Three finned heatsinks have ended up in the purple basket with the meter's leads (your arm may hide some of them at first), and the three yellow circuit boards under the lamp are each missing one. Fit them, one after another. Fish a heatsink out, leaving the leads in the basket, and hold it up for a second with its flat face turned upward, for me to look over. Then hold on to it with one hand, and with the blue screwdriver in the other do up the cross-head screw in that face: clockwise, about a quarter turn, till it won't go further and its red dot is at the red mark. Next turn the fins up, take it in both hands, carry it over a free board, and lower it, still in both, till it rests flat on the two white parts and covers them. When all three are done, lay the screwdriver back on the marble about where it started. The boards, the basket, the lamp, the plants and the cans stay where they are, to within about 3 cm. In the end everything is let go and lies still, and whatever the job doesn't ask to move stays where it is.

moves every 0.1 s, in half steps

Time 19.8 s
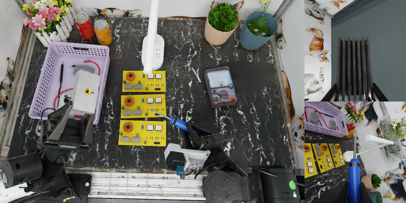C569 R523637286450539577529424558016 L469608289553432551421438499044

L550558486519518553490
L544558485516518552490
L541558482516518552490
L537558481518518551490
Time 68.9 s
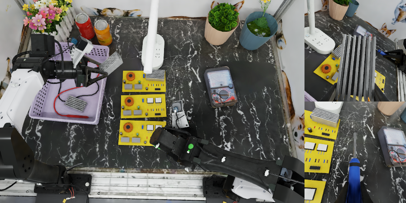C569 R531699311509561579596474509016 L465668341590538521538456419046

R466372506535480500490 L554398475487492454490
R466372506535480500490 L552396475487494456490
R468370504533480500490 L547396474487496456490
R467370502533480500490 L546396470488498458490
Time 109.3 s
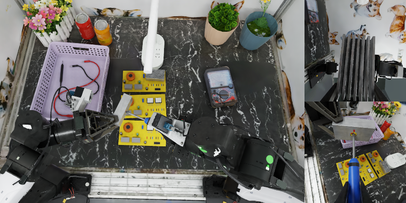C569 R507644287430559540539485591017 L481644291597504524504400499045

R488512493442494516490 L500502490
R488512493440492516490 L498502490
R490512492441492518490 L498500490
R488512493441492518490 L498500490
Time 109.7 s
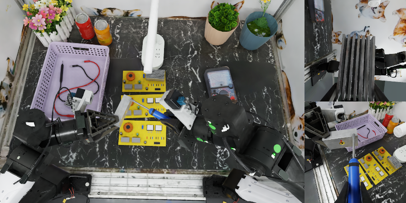C569 R511638295426554540552508585017 L481649291597509523508401508045

R472536459434472518490 L499480488509504494490
R456584418417446507490 L500454498522500489490
R455606406423440496490 L499448504524496488490
R455610406434440489490 L500452508522496489490
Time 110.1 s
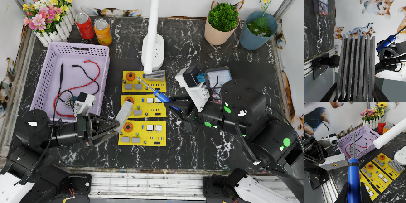C569 R512632300420546539554525580017 L481650289597510520508401509045

R458606401445440484490 L500458510520496491490
R461606405449442483490 L498462511519496491490
R464608408438442490490 L498466509515496492490
R464608410425440495490 L498474509513496495490
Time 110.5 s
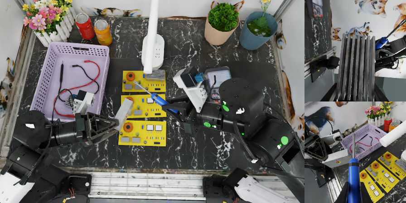C569 R510634298418546532550532581017 L481647289598506520505400504045

R469598415415444504490 L499480504507496496490
R476582415410446511490 L499490504
R476570407410446518490 L499498504
R475562405409446522490
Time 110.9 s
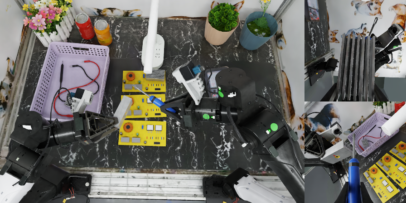C569 R509639299413546519544552573017 L481644290597504522504400501045

R476556407408446526490
R478550409406448529490
R479546412421450521490
R481540412436450515490
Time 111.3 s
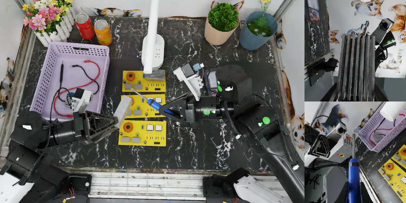C569 R508641298408538507534572561017 L481644290597504522504400501045

R484534415449452510490
R487538419454454507490
R490542422456456504490
R490544424458456504490
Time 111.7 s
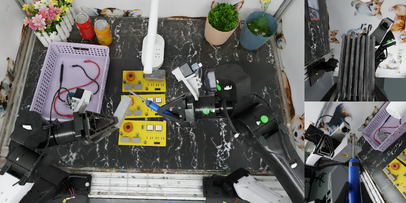C569 R507642297407536503531575558017 L481644290597504522504400501045

R493540426460460503490
R499522428464464504490
R502502430471468509490
R501490436476472510490
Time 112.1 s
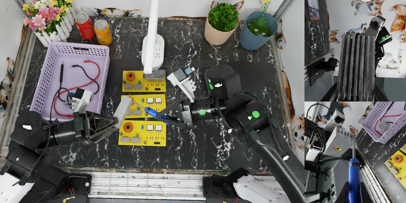C569 R507647295408539495530579554017 L481644290597504522504400501045

R501486442478474511490
R499486445480476511490
R498482449480476513490
R497480451482478512490 L501496504
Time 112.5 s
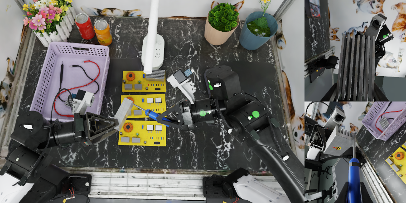C569 R507648293408539492530580552017 L481645289598505520505400504045

R496480456485478514490 L499494506506498499490
R497480460489480513490 L500494508506496499490
R496480464491482513490 L500494508506496499490
R495480468491482513490 L498496511506496499490
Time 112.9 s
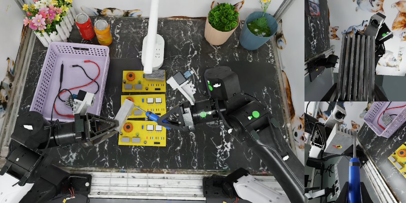C569 R507648292408539490529582550017 L481645288598505518504400503045

R495480470493484512490 L498496511504496499490
R495480472493484512490 L498498511504496499490
R496482476495486512490 L498500511502494501490
R494482477496486509490 L496502511502494501490
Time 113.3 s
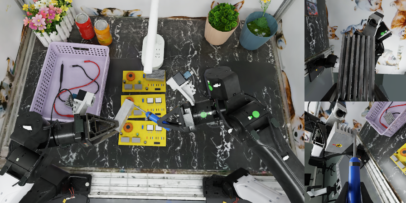C569 R507648291408537488527583549017 L481644288598504518504400502045

R495484479496488509490 L497502513500494502490
R495484481496488509490 L497504513500494502490
R496484482498490509490 L497504513500492502490
R496486484498490509490 L497504515500492502490
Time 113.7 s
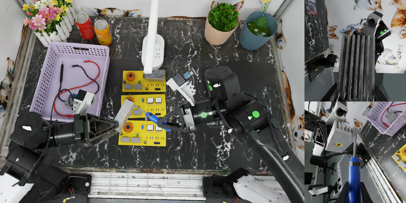C569 R507648290408537486526583549017 L481644287598503517503400501045

R496486484498490509490 L497506515500492502490
R496486484498490509490 L497506515499492502490
R496486484498490509490 L497506515499492502490
R494486485498490509490 L497506515499492502490
R496486484498490509490 L497506515499492502490
R496486484498490509490 L497506515499492502490
R496486484498490509490 L497506515499492502490
R496486484498490509490 L497506515499492502490
R496486484498490509490 L497506515499492502490
R502486493498490509490 L497506515499492502490
R509484502498490509490 L497506515499492502490
R516484508500490508490 L497506515499492502490
R521482511501494506490 L497506515499492502490
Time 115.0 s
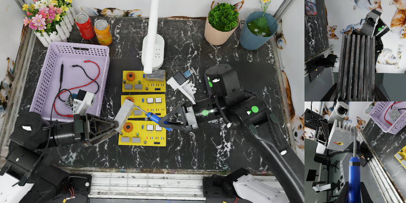C569 R508647291408534482522585547017 L481644288598503518503400500045

R526482512505498503490 L497506515499492502490
R528484514507500502490 L498506511499494502490
R528486512506500501490 L498504507
R529490511508502500490
